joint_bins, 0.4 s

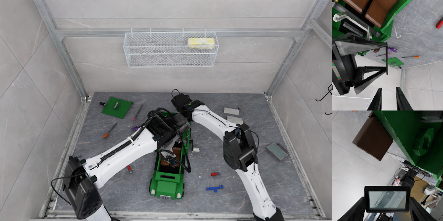R joints 34 139 122 -54 -67 74, 346 111 156, -40 84 -37, -63 -54 -55, 63. L joints -50 95 89 -72 -37 97, 301 113 226, 57 24 -79, -56 81 -16, 22. Camera -111 65 899, 63 0 -78, 0 -100 0

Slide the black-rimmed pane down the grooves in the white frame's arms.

128 127 128 128 129 129 61 128 128 128 127 128 128 61
